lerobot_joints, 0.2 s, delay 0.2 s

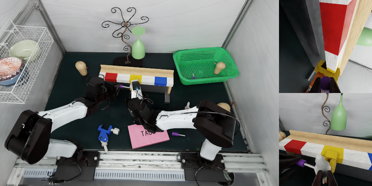R joints 66 99 49 34 54 13, 298 36 200, 97 20 -16, 20 -98 -1, 9. L joints -25 76 33 16 6 -97, 347 126 152, 75 -47 -46, 48 -9 87, 15. Camera -153 -1 861, 54 1 -84, 2 -100 0
{"right_j1.pos": 66.2, "right_j2.pos": 98.7, "right_j3.pos": 49.4, "right_j4.pos": 34.2, "right_j5.pos": 53.5, "right_j6.pos": 13.3, "right_grip.pos": 10, "left_j1.pos": -25.3, "left_j2.pos": 76.2, "left_j3.pos": 32.9, "left_j4.pos": 16.0, "left_j5.pos": 6.1, "left_j6.pos": -96.8, "left_grip.pos": 16}

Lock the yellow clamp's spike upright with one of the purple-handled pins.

{"right_j1.pos": 65.3, "right_j2.pos": 99.5, "right_j3.pos": 50.7, "right_j4.pos": 36.1, "right_j5.pos": 51.7, "right_j6.pos": 13.2, "right_grip.pos": 9, "left_j1.pos": -25.3, "left_j2.pos": 76.2, "left_j3.pos": 32.9, "left_j4.pos": 16.0, "left_j5.pos": 6.1, "left_j6.pos": -96.8, "left_grip.pos": 0}
